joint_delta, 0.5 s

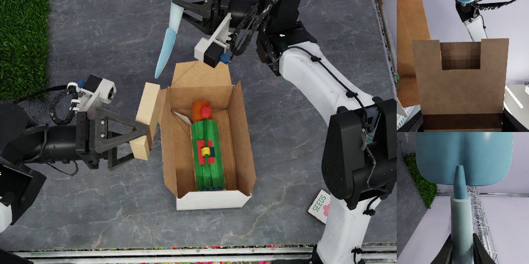R joints 16 119 92 23 -65 -94, 473 -9 271, 15 99 -3, 1 3 100, 26. L joints -22 64 31 34 65 -91, 211 55 270, 5 -100 1, 0 1 100, 80. Camera 0 -2 850, 36 -6 -93, -2 -100 5

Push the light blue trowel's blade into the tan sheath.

R507466477449492461474 L500500500500500500459
